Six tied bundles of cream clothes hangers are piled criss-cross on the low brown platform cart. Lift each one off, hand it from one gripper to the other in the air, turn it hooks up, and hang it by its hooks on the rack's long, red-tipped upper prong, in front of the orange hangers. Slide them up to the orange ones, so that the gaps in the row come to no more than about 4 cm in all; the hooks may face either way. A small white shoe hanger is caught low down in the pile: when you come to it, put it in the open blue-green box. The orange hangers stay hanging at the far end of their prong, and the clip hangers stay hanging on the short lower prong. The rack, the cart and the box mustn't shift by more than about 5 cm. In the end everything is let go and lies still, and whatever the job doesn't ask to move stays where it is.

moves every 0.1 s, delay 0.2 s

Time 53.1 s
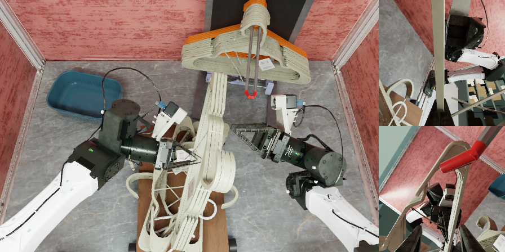C564 R523643318406475524494581559050 L505657307597523489515413453004

R495522502489493494500 L499483497506504494497
R495521503489493494500 L499484497506504494497
R494519502490493494500 L499484497506504494497
R495521504489494495500 L499484498506503495497
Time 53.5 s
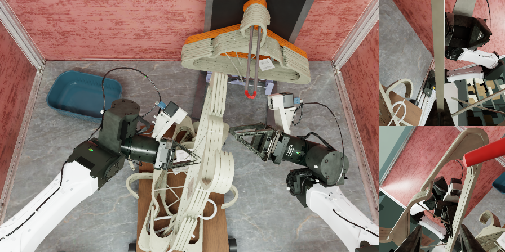C564 R522642316404478517492579561050 L505657307597522488514413452004

R496522505488496496500 L499485498506503495497
R498523508488497496500 L499485498506503495497
R498523508488498496500 L499486498505503495497
R498523509488499496500 L499486498505503495497
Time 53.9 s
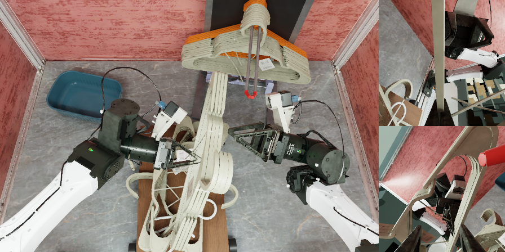C564 R522642315403479513491578562050 L505656307597522487513413452004

R498522509487499497500 L499486498505503495497
R498522510487499497500 L499486498505503495497
R499522510487499497500 L499486498505503495497
R499522510488499497500 L499487498505502496497
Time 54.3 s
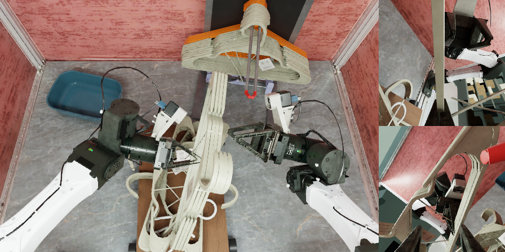C564 R522642315403479513491578562050 L505656307597521487512414451004

R499522510488500497500 L500489497504502497497
R498522510488499497500 L500489498504502497497
R498522510487499497500 L500489498504502497497
R498522510487500497500 L499489498504502497497
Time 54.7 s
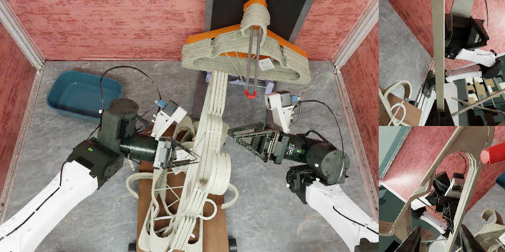C564 R522642315403479512491578562050 L505655307597520487511414450004

R499522510487500497500 L500489498504502497497
R499522510487500496500 L500489498504502497497
R499522510487500496500 L500489498504502497497
R498522510488500497500 L500489498504502497497
R498521509489500497500 L500489498504502497497
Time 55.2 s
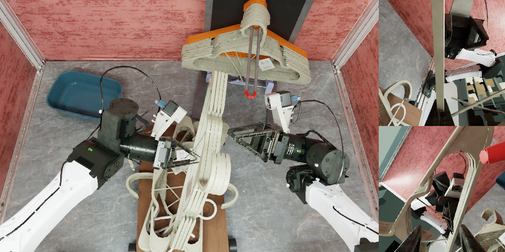C564 R522642315403479513491579561050 L505655307597520487511414450004

R499520509489500497500 L500490498504501497497
R499520509489500497500 L500490499503501498497
R499520509489500497500 L499492499503500498497
R499520509489500497500 L499493499
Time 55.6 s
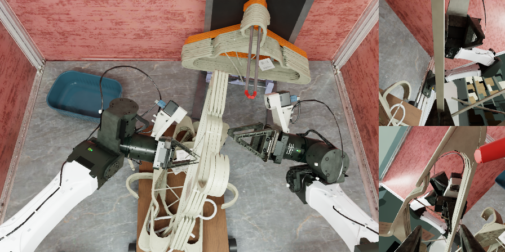C564 R522642315403479513491579561050 L505655306597519486509414449004

R499521509489500497500 L499494499
R499520508489500497500 L499494499
R499518507490499497500 L499494499
R499517506491499497500 L499495499
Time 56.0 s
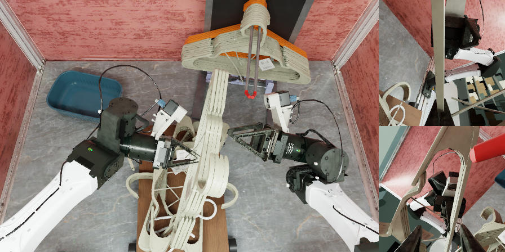C564 R522643316403480513492580559050 L505654306597519486509415448004

R499516505492499498500 L499495498
R498515505492500498500 L499495498
R498515505492500498500 L499495498
R499514505492500498500 L499495499
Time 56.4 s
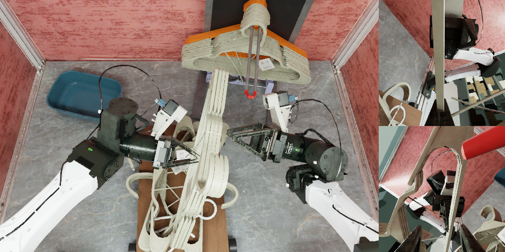C564 R522644316403481513492581559050 L505654306597518486509415448004

R500514505492500498500 L499495498
R500513505492500498500 L499495498
R499513505493500498500 L499495498
R499513504493500498500 L499495498
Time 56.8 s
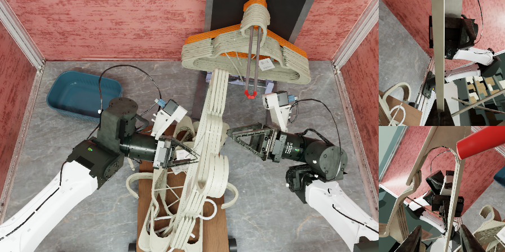C564 R522644316403481513492581558050 L505654306597518486509415448004

R499513504493500499500 L499495499
R499513504493500499500 L499496499
R500513504493500499500
R500513505493500499500
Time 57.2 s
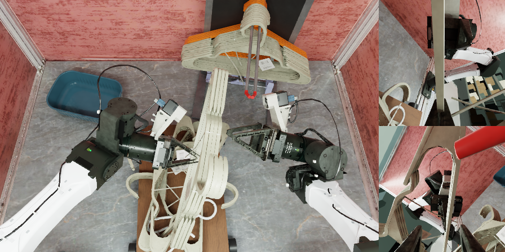C564 R522644316403481513492581558050 L505653306597518486508415447004

R500513505492500498500
R499513505492500498500
R499513505492500498500
R499513504492500499500
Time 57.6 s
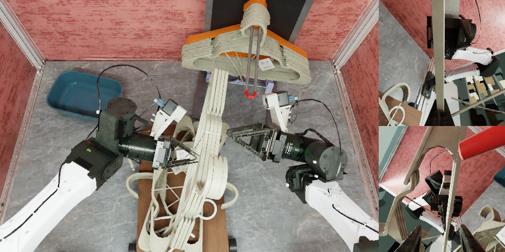C564 R522644316403481513492581559050 L505653306597518486508415447004

R499512504493500499500
R500512504493500499500
R498513498493500499500 L500499492
R496514492492500499500 L500500485
R493516480492501500500 L500501474
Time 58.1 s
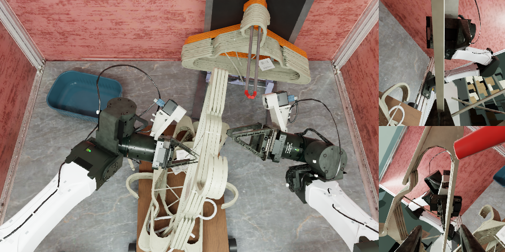C564 R521644316403481513492581558050 L505653306597518486508415447004

R490516470492501501500 L501507467
R488515470492502501500 L503511471497500502497
R487515477492504501500 L503513480497498503497
R485515490491505500500 L503513493497497503497
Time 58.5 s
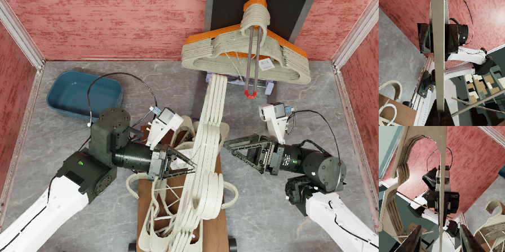C564 R518645305403480510489580558050 L504649296598516485505416445004

R483517499490505499500 L503515499497497503497
R482518508490505498500 L503515502497497503497
R481518512490505497500 L502514503498498503497
R481514513492505497500 L502514502498498503497
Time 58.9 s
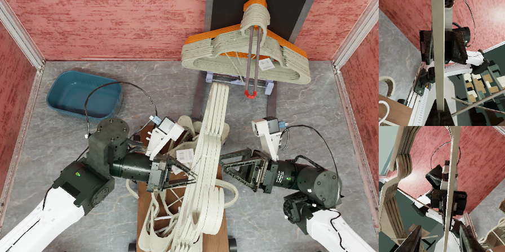C564 R513644299403478510487581558050 L504649294598516485505416446004

R480511514493505497500 L502514502498498503497
R482509514494504497500 L502514502498498503497
R484509513494504497500 L502514502498498503497
R490511512494504497460 L502514502498498503497
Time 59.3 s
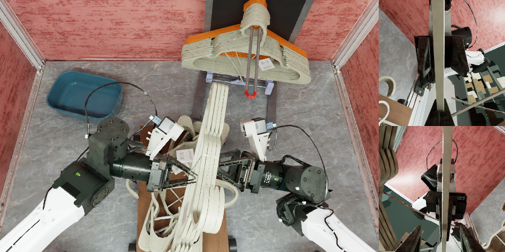C564 R507644300403478511488582556050 L504649294598516485506416446004

R494511510495503497460 L502514502498498503497
R497512509495503497469 L502512501498499503497
R497509506496502497489 L502511501498499502497
R498506504497502498495 L502509501498499502497
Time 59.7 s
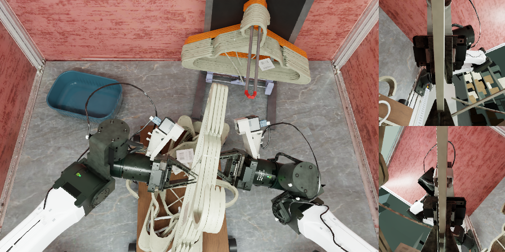C564 R505646302403480514490584554005 L504650294598516486506416446004

R498505504498501498495 L502508500
R498504503 L502507499
R498504503 L502507499
R498504503 L502507499
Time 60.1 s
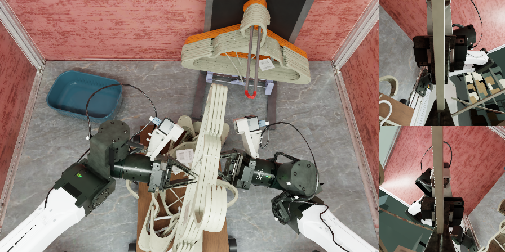C564 R505646302403481514491584554005 L504651294598517487507416446004

R499503503 L502506499498501502536
R499503503 L502506499498501502536
R498503503 L501506500498500502525
R499503503 L500506501
R499503503 L500506501
R499503503 L500506501
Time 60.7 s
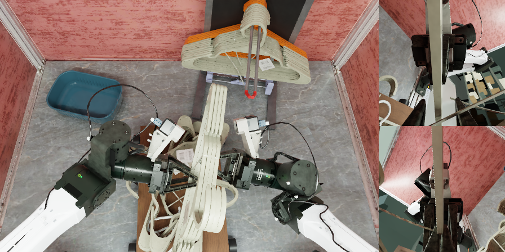C564 R505646302403481515492584554005 L505651294598517487507416446039

R499503503 L497506502
R499503503 L495505502
R499502502 L486504503
R499501502 L479502503
R499505506496503500496 L469499503
R498510511495505500496 L464497502
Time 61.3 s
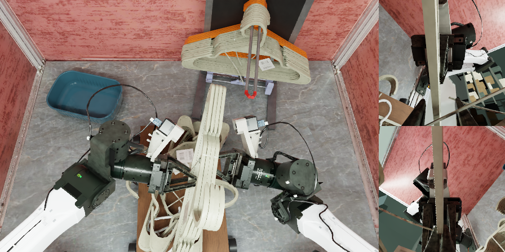C564 R505648303403482515492585553005 L503651295598517488508416446039

R498517519491508500496 L463492499502503501500
R498524525488511499496 L465487497505503502500
R501528531486515500496 L468484493511503503500
R503531534484517500496 L470484491514503505500
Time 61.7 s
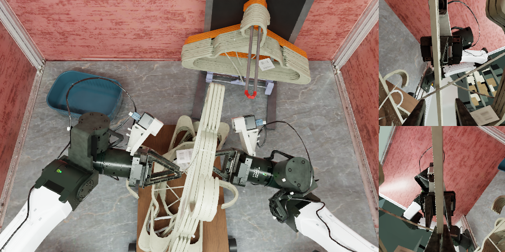C564 R504651307403484521496587548005 L492650298598519491511418445039

R509533537483520501496 L472486490516503507500
R514532538483522501496 L474488491517503508500
R513522527488517502496 L482497492511503507500
R516517529489518503496 L484503495510503509500
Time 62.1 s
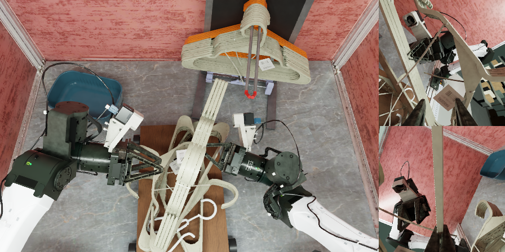C564 R505660317408490539504594535005 L483641298597525496515432428039

R519517532489520503496 L484505497512503511500
R517515526491516503496 L486502500509502509500
R519514530491519503496 L487504499512503510500
R519512534491521503496 L488507499513504511500
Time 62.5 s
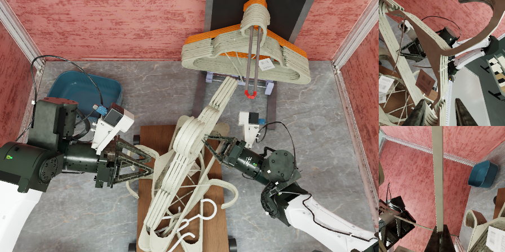C564 R508665326416494554508597524005 L479639298595532499517446418039

R518510539490524504496 L490510503516506513500
R517506542491526504496 L491513505517507515500
R515498540493528505496 L493521507517509516500
R514494537494529505496 L495526509516510517500
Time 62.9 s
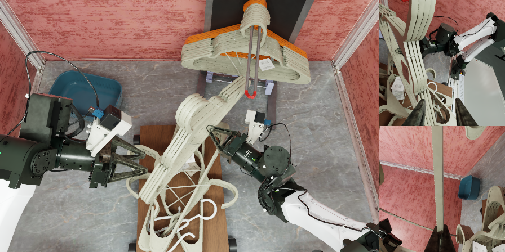C564 R513671336430501571512599511005 L477640299591542502518464408039

R511493531494528505496 L495533513515512517500
R511493527494529506496 L496537515515514518500
R512493522494529506496 L495541519514515518500
R512493517495529507496 L494542521514516518500
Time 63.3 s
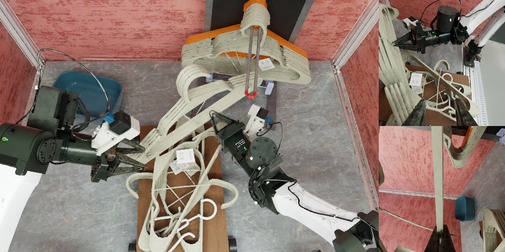C564 R514670346450505587512599501005 L476647304584555503513484402039

R512494511497522506496 L494531514509512514500
R513495508497522507496 L493531514508513514500
R513496506497523507496 L493531516508514514500
R509495505498520507496 L494528513506512512500
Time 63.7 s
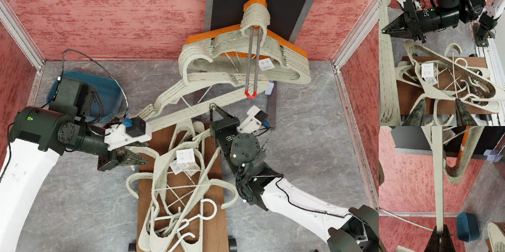C564 R515670350471508595509599494005 L475658311575566501502499400039

R509495503499520507496 L492534515505513514500
R512497502499522508496 L491535516506515515500
R511498502500519507496 L492529513504513512500
R512499500500519507496 L491531514504513513500
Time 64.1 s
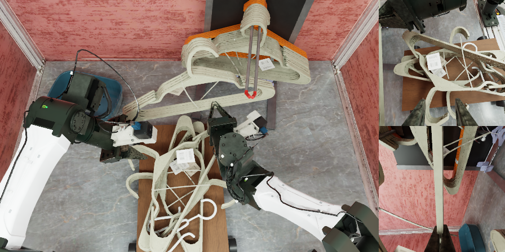C564 R516669351489510599504599490005 L473667317566575500490509401039

R514499499501518507496 L490529512504513513500
R513498499501516507496 L491526512504512512500
R513497499502513506496 L492525511503512511500
R512497498502511505496 L493522508502511510500
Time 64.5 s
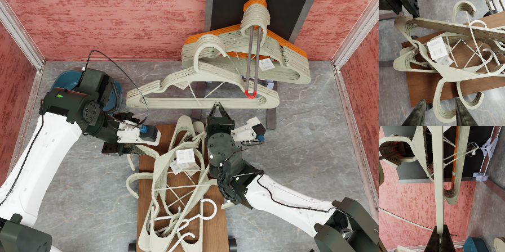C564 R519670351504511599498599489005 L471675323556583499477514404039

R510496498502509505496 L493519506501510509500
R508497498502507504496 L494516504500508508500
R505497499501505504496 L495514501498506506500
R503497499501504503496 L496512500497505506500
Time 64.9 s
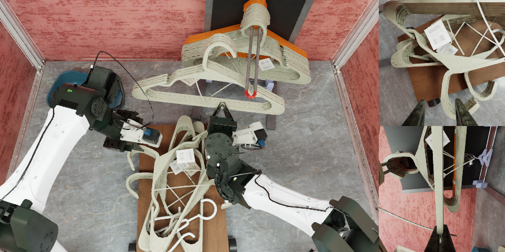C564 R522670351513510599494599491005 L470680327549587499468518407039

R501497500501502503496 L496512500497505505500
R500498499 L496513500496505505500
L496514499496505505500
L496512498496504505500
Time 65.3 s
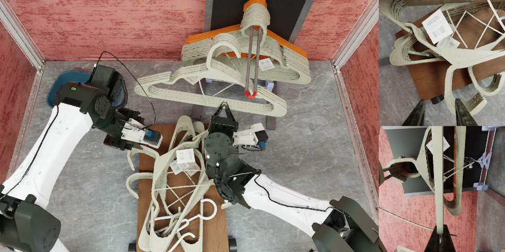C564 R523669351515510598493599491005 L469682329546589500464519409039

L497510496495503504500
L498507495495502503500
L498507494494502502500
L498507494494502502500
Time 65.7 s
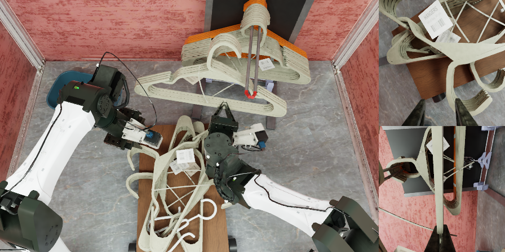C564 R523669350515510598492599491005 L468684330543590501461519410039

L498506494494501501500
L498506494494501501500
L498506493493501501500
L498506493493501501500
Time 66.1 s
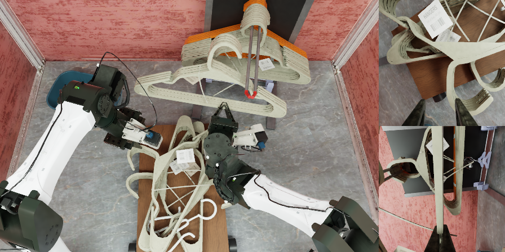C564 R523669350515510598491599492005 L468684330543590501460520411039

L498506493493501501500
L498506493493501501500
L498506493493501501500
L498506493493501501500
L498506492493500501500
L498503492495500501500
L499501494496500500500
L499500495
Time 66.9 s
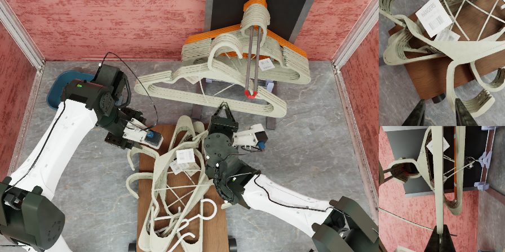C564 R523669350515509598491599492005 L468685330542591498459517410039

L499500496
L500500496
L500500497
L500500497
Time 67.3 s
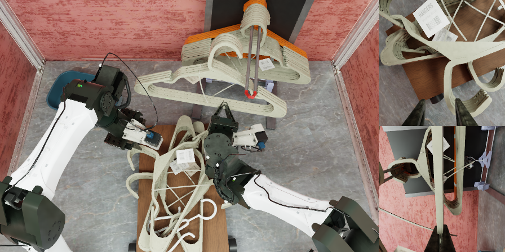C564 R523669350515509598491599492005 L468685329542591497459516410039

L501500497
L501500497
L501500498
L500500498
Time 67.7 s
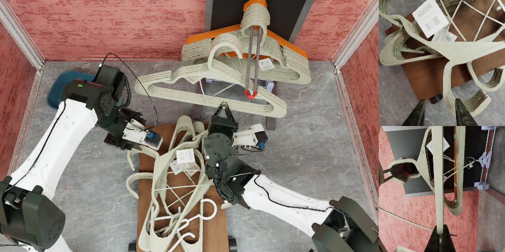C564 R522669350515509598491599492005 L468685329542591496459515410039

L500500498
R506503502499499499496 L502502497497500500500
R512506503497497499496 L503504497495500501500
R523513506495495498496 L504509496491500502500
R533519507492492497496 L506512494487500503500
R537520508493492496496 L507515492486500503500
R532517508494492497496 L507515490486500503500
R523514510497492497496 L507514488489499503500
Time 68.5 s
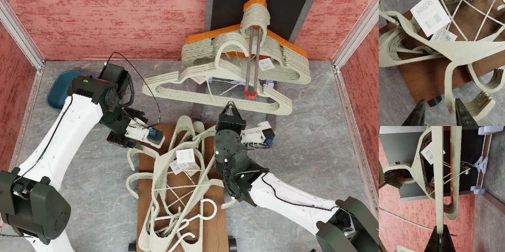C564 R533674354513515598493599486005 L470690330539591487458505410039

R520512511499492497496 L507513488491499502500
R520510513502494497496 L508513489494499501500
R520510516503495497496 L507516489495498501500
R515513522505497497496 L507519490495498500500
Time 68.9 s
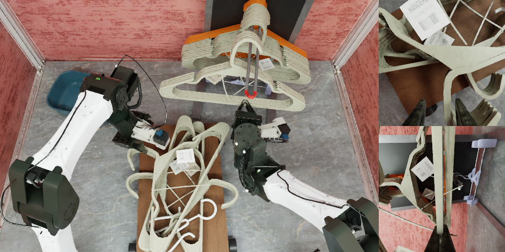C564 R540677358511517598495599484005 L472692328537591482457500410039

R511515527505499497496 L507517493496498500500
R506513532507501498496 L506510496498498499461
R503505536510502499496 L504506497498498499461
R502493535512502500496 L503505496498499499483
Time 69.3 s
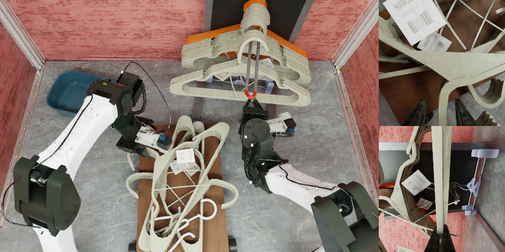C564 R545686366513516598499599484005 L473696327537591480457498410017

R503493529510501499496 L503504496
R505494523507501499496 L503504496
R506496521505500498496 L503504496
R507497520503499498496 L503500496
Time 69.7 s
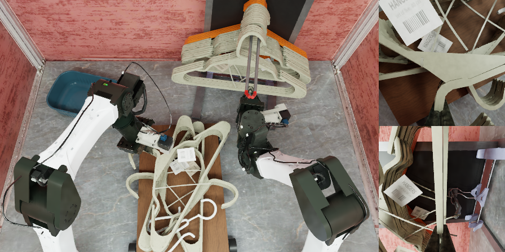C564 R546687377516508598498600492005 L473697327537591480457497410004

R507498520502499498496 L503496497499499497496
R506502513502498498496 L500488495500499495496
R505508508501498498496 L499480494501499493496
R506515504500499497496 L493468490503499490496
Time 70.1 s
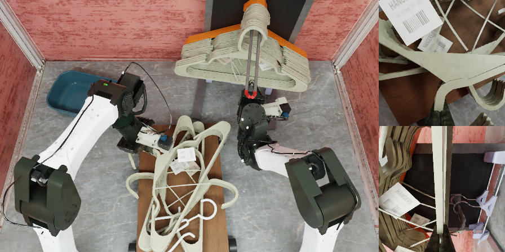C564 R547686382517505598499600496005 L473697327537591480457498410004

R506518502499499497496 L489457485505500486496
R505516501498499497540 L489452482505496483496
R505512500497499497540 L493452479503494482496
R505510500497499497538 L501459477499491482496
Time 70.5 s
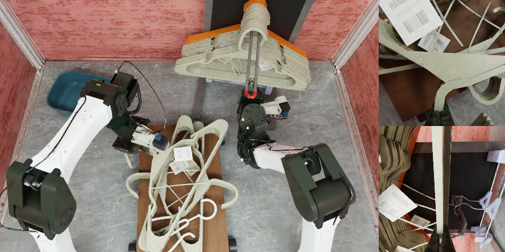C564 R548688383517502599499600498017 L469691326541590485459504409004

R503513499496499497513 L507465478495489482496
R502514495495498496507 L510468479491486482496
R501515492495498496500 L512467482489483483496
R500516484494499496500 L515465483486481483496
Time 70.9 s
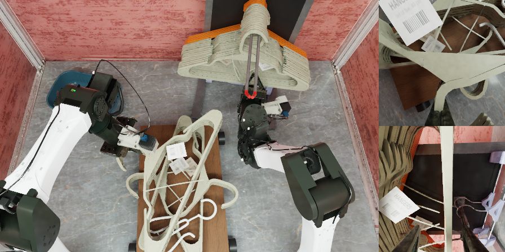C564 R548687383517500598498600500055 L467684321551585488467507406004

R499517476494499496500 L517464483485480483496
R499514467494499496500 L519464482482479483496
R497506461496499497500 L519464482480479484496
R498495461498497496494 L521463482479479485496
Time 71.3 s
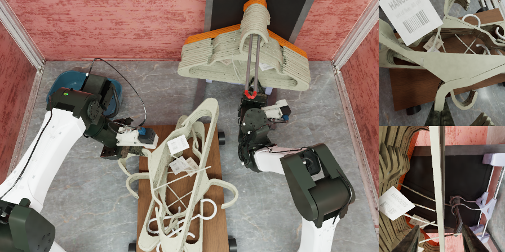C564 R548690379517503599499600498055 L470679318559580489485497401004

R501491463498496494494 L523462481478480485496
R503486466499494491500 L523460481478480485496
R503484468498491489500 L525457479478481485496
R501481470498487487500 L526455479477482485496
